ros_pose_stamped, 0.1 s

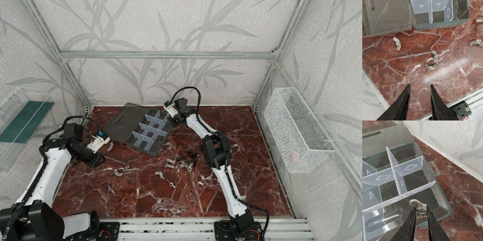R 575 -1 54, 49 47 -74, 69 -72 0, 19. L 266 307 151, 31 -19 -93, -50 -86 0, 34. Camera -118 -62 888, 64 0 -77, 0 -100 0
right_pose: {position: {x: 0.5748, y: -0.0015, z: 0.0544}, orientation: {x: -0.865, y: -0.347, z: -0.336, w: 0.135}}
right_gripper: {position: 0.0188}
left_pose: {position: {x: 0.2660, y: 0.3069, z: 0.1513}, orientation: {x: 0.948, y: -0.257, z: 0.179, w: 0.049}}
left_gripper: {position: 0.0343}

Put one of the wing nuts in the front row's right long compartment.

right_pose: {position: {x: 0.5854, y: 0.0083, z: 0.0568}, orientation: {x: -0.854, y: -0.347, z: -0.361, w: 0.144}}
right_gripper: {position: 0.0338}
left_pose: {position: {x: 0.2659, y: 0.3068, z: 0.1514}, orientation: {x: 0.948, y: -0.257, z: 0.180, w: 0.049}}
left_gripper: {position: 0.0340}
